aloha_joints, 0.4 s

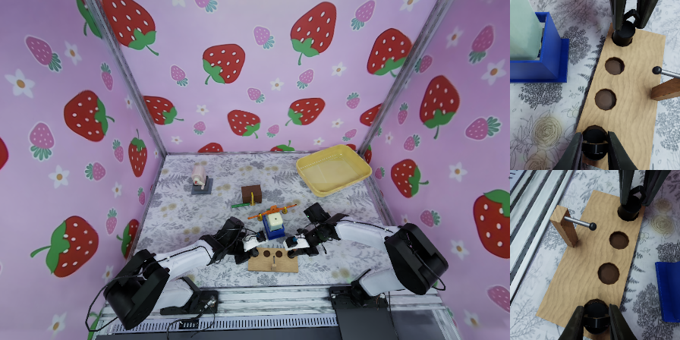R joints 31 84 36 -29 -41 -69, 159 -82 54, -18 66 -73, 96 26 0, 23. L joints -41 73 25 -7 23 29, 168 68 51, 13 -65 -75, -98 -21 1, 22. Camera -128 76 911, 64 -2 -77, -3 -100 0
[-0.724, 1.271, 0.435, -0.116, 0.402, 0.509, 0.25, 0.540, 1.466, 0.634, -0.501, -0.708, -1.209, 0.25]

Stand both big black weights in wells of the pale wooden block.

[-0.725, 1.286, 0.431, -0.089, 0.402, 0.509, 0.13, 0.551, 1.474, 0.623, -0.473, -0.705, -1.195, 0.14]
